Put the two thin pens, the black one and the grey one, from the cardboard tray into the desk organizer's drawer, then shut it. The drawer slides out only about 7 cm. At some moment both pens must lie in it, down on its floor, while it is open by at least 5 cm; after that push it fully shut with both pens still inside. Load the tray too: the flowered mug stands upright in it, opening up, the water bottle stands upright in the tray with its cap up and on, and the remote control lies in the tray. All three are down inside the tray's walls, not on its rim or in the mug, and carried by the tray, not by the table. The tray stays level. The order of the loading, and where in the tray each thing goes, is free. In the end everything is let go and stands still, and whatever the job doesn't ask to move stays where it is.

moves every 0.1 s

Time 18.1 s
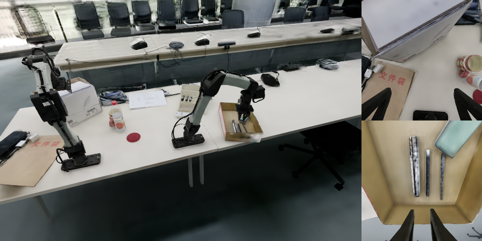C539 R590686482498600496600502496024 L326635481486589544596501529094

R511514507504500499500
R513507508504501497500
R512506508504501497500
R511506508504501498500
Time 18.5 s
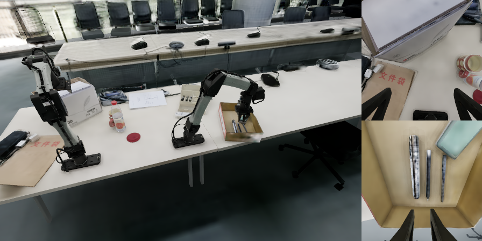C539 R591688482498600496600501497024 L326635481486589544596501529094

R510506508504501498500
R509505506503501499500
R507502505503501499500
R505500505503501499500
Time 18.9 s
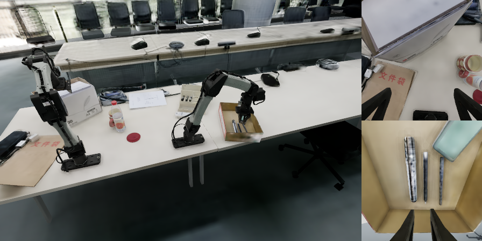C539 R593690482499600497600501497024 L326635481486589544596501529094

R504497504503501499500
R503497503
R502497502
R501498501
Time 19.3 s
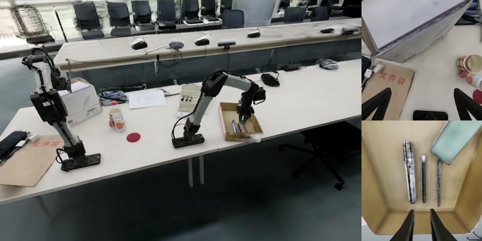C539 R593689483500600499600500497024 L326635481486589544596501529094

hold
hold
hold
R506511503500500498500
R512524506501499496500
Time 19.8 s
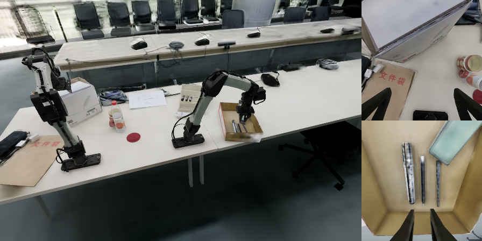C539 R595690484501600500600499496024 L326635481486589544596501529094

R511535507501499497500
R504542506500498500500
R498537504
R497528503
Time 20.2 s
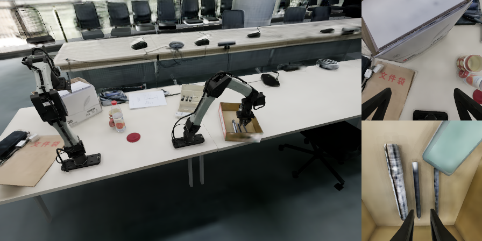C539 R597700485501600500600499496024 L326635481486589544596501529094

R497522502
R497521502
R494523501499499502500
R490523500498499504500
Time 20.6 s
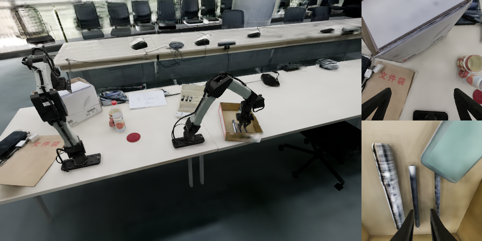C539 R597705485502600500600498496024 L326635481486589544596501529094

R490518500498499503500
R491512500499499503500
R492509500
R492509500
R492509500
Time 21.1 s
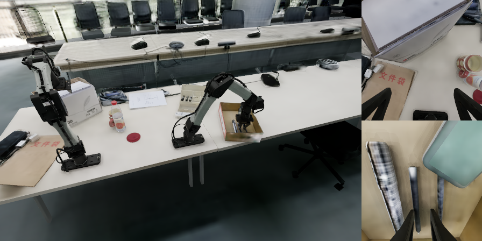C539 R597706485501600500600499496024 L326635481486589544596501529094

R492509501
R492508500
R493506500
R498501502
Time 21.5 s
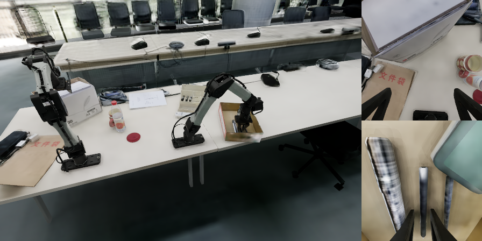C539 R595708484500600499600500497024 L326635481486589544596501529094

R499500502
R499500502
R499500502
hold
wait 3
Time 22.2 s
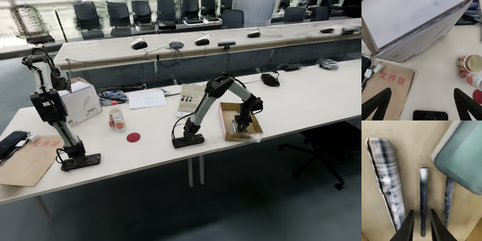C539 R595708484500600499600500497024 L326635481486589544596501529094

R499500501500499500475
R499500501500499500475
R497500500500500501491
R497500499500500501491
R497500499500500501491
R490484496499500504491
R483467493498500507491
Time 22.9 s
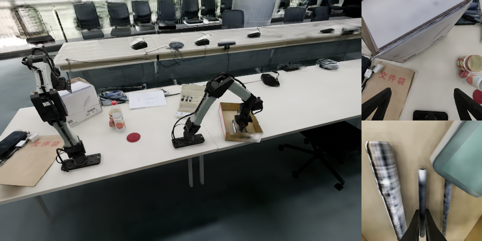C539 R595708485499600499600501497009 L326635481486589544596501529094

R485448492498499507491
R492430493499499503491
R497420503501493494491
R491419511502487488491
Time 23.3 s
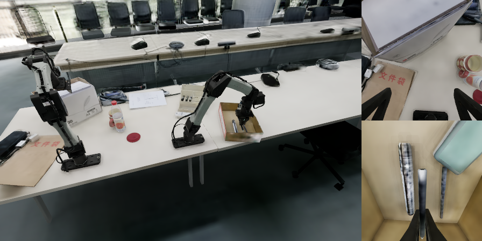C539 R593695485497600498600503500009 L326635481486589544596501529094

R469436528503477485491
R455453541504469482491
R441472546504464482491
R444481548505464481491
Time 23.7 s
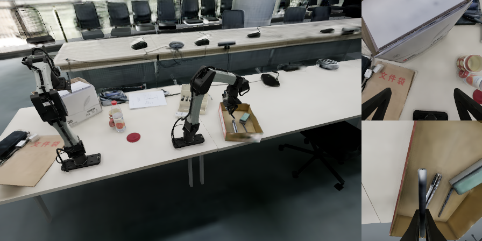C539 R574684499507600503594492533009 L326635481486589544596501529094

R451485551509465479491
R455486553511465478491
R456489556514465479491
R456490559517466479491
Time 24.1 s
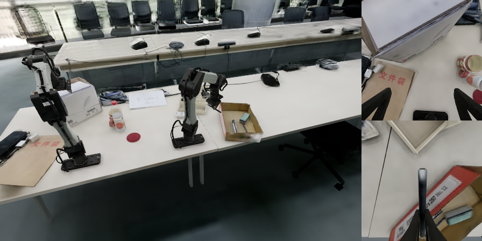C539 R551686515514598516571479567009 L326635481486589544596501529094

R456494562520466481491
R455495564522466482491
R454497565524466485491
R453498566525466487491
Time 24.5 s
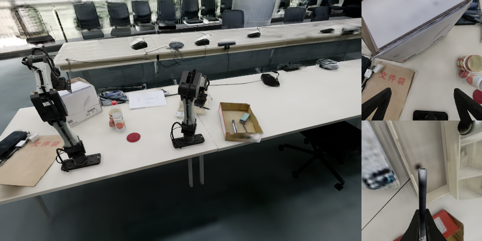C539 R530693530512594533536465586009 L326635481486589544596501529094

R463501561523473489491
R471505557521478493491
R488511547515488495491
R499513540512494497491
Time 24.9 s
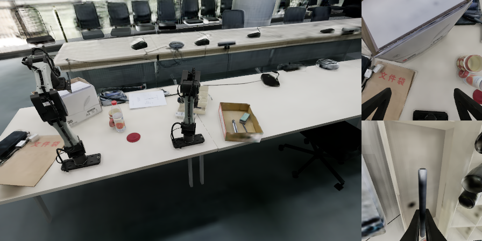C539 R519702541507590543515457589009 L326635481486589544596501529094

R505510532509498497491
R506509525507499498491
R506500520507500498491
R505493518508500498491
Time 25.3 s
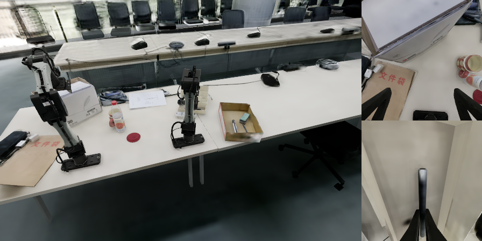C539 R519707544507590544514456589009 L326635481486589544596501529094

R505491514507500498491
R505491512506500498491
R505490512506500498491
R505491512506500498491
